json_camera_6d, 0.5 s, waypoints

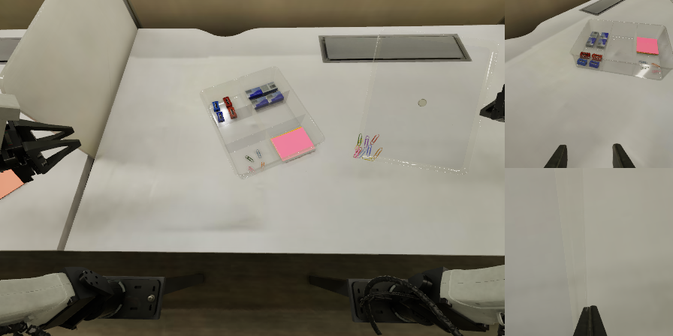R 516 -124 486, 6 -8 100, 98 17 -4, 1. L -354 -59 427, 73 -37 58, 61 72 -32, 33. Camera 552, -2 -41 -91
{"right": {"position": [0.516, -0.124, 0.486], "rotation": [0.165, -0.983, -0.085, 0.985, 0.169, -0.042], "gripper": 0.001}, "left": {"position": [-0.354, -0.059, 0.427], "rotation": [0.300, -0.584, -0.754, 0.614, 0.723, -0.315], "gripper": 0.033}}

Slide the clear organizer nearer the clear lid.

{"right": {"position": [0.512, -0.130, 0.491], "rotation": [0.161, -0.976, -0.144, 0.987, 0.160, 0.018], "gripper": 0.000}, "left": {"position": [-0.351, -0.049, 0.425], "rotation": [0.313, -0.618, -0.721, 0.605, 0.715, -0.350], "gripper": 0.035}}
